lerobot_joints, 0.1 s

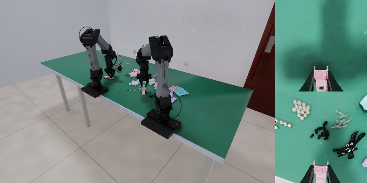R joints 60 101 71 -59 0 23, 160 -39 74, 1 1 -100, 59 -80 0, 24. L joints 20 83 39 -48 8 90, 195 357 24, 2 -14 -99, -94 -34 3, 24. Camera -632 -665 618, 65 57 -50, 65 -76 -1
{"right_j1.pos": 59.6, "right_j2.pos": 101.0, "right_j3.pos": 70.6, "right_j4.pos": -59.1, "right_j5.pos": 0.3, "right_j6.pos": 23.2, "right_grip.pos": 26, "left_j1.pos": 20.2, "left_j2.pos": 83.3, "left_j3.pos": 39.4, "left_j4.pos": -48.1, "left_j5.pos": 7.5, "left_j6.pos": 89.9, "left_grip.pos": 26}

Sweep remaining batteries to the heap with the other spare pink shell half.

{"right_j1.pos": 65.0, "right_j2.pos": 107.1, "right_j3.pos": 78.2, "right_j4.pos": -60.6, "right_j5.pos": -0.2, "right_j6.pos": 32.0, "right_grip.pos": 14, "left_j1.pos": 21.0, "left_j2.pos": 83.6, "left_j3.pos": 38.5, "left_j4.pos": -46.4, "left_j5.pos": 10.1, "left_j6.pos": 89.9, "left_grip.pos": 15}
